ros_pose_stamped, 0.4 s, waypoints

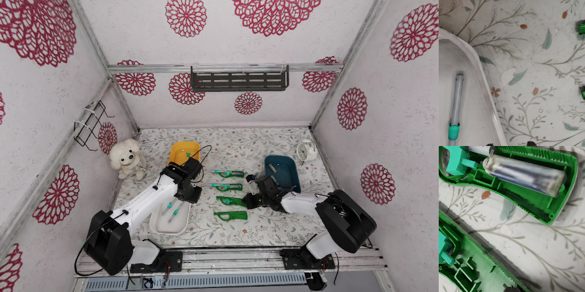R 248 -70 15, 29 58 -76, 38 -80 -47, 0. L 224 168 112, 14 -9 -99, -34 -94 3, 22. Camera -121 56 880, 64 -1 -77, -2 -100 0
right_pose: {position: {x: 0.2484, y: -0.0697, z: 0.0152}, orientation: {x: -0.928, y: -0.142, z: -0.197, w: 0.283}}
right_gripper: {position: 0.0000}
left_pose: {position: {x: 0.2236, y: 0.1683, z: 0.1121}, orientation: {x: 0.982, y: -0.169, z: 0.078, w: 0.030}}
left_gripper: {position: 0.0224}

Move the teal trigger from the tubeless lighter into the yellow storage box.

right_pose: {position: {x: 0.2489, y: -0.0705, z: 0.0132}, orientation: {x: -0.928, y: -0.142, z: -0.198, w: 0.281}}
left_pose: {position: {x: 0.2266, y: 0.0688, z: 0.1049}, orientation: {x: 0.997, y: -0.052, z: 0.049, w: 0.023}}
left_gripper: {position: 0.0230}
